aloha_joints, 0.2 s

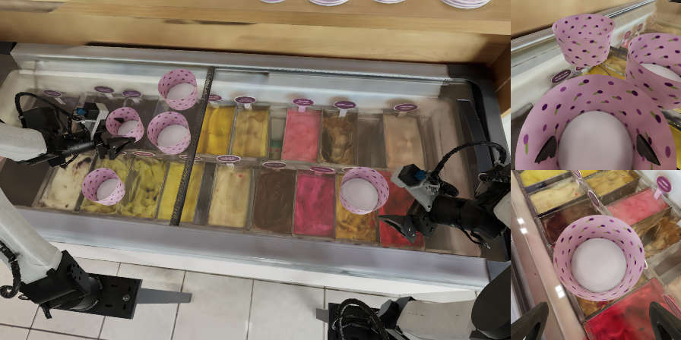R joints -33 93 46 -45 -44 -93, 261 -337 88, 35 61 -71, 86 -50 -1, 94. L joints 28 124 56 9 64 56, 415 357 42, 61 -69 -38, -75 -67 1, 75. Camera 28 -88 730, 40 9 -91, 11 -99 -5
[0.484, 2.172, 0.978, 0.151, 1.120, 0.980, 0.80, -0.568, 1.626, 0.797, -0.790, -0.776, -1.628, 1.00]

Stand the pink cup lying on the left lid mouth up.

[0.492, 2.211, 0.981, 0.193, 1.192, 1.001, 0.79, -0.568, 1.626, 0.797, -0.790, -0.776, -1.628, 1.00]
